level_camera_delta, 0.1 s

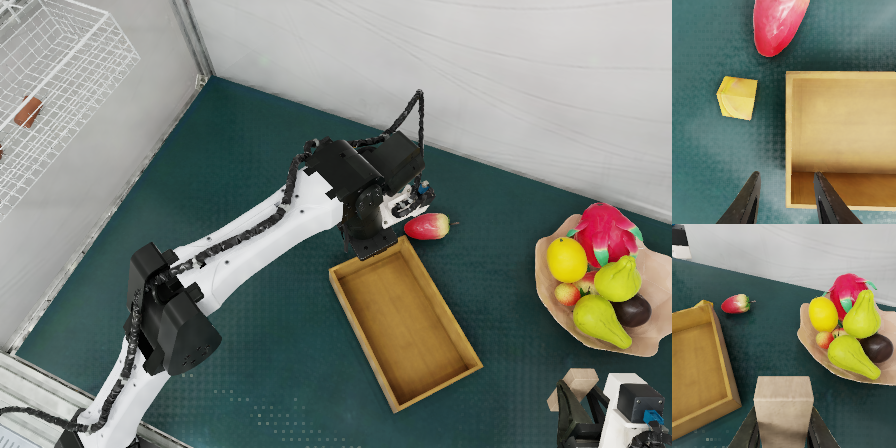R 299 593 56, 1 44 90, 100 1 -1, 30. L 47 660 299, 17 98 10, 43 2 -90, 39. Camera 774, -1 89 45, 100 2 0

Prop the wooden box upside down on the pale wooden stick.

R500500500500500500496 L499506499499501502499
